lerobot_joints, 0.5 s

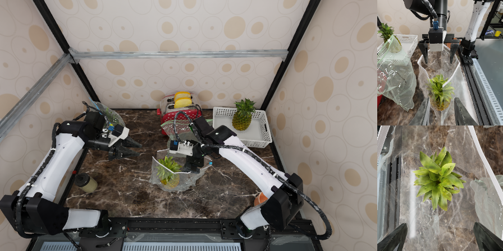R joints 39 84 80 -63 -24 -44, 219 -51 227, 1 54 -84, 100 -5 -2, 88. L joints -4 79 79 -83 68 82, 217 133 323, -2 -93 -37, -100 3 -1, 32. Camera -121 -71 878, 64 1 -77, 1 -100 -1
{"right_j1.pos": 38.8, "right_j2.pos": 84.2, "right_j3.pos": 79.5, "right_j4.pos": -62.5, "right_j5.pos": -23.5, "right_j6.pos": -43.8, "right_grip.pos": 94, "left_j1.pos": -4.1, "left_j2.pos": 78.5, "left_j3.pos": 79.5, "left_j4.pos": -83.3, "left_j5.pos": 67.6, "left_j6.pos": 81.7, "left_grip.pos": 35}

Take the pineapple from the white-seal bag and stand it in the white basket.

{"right_j1.pos": 43.3, "right_j2.pos": 87.2, "right_j3.pos": 78.7, "right_j4.pos": -56.8, "right_j5.pos": -21.8, "right_j6.pos": -39.5, "right_grip.pos": 83, "left_j1.pos": -4.1, "left_j2.pos": 78.5, "left_j3.pos": 79.5, "left_j4.pos": -83.3, "left_j5.pos": 67.6, "left_j6.pos": 81.7, "left_grip.pos": 36}
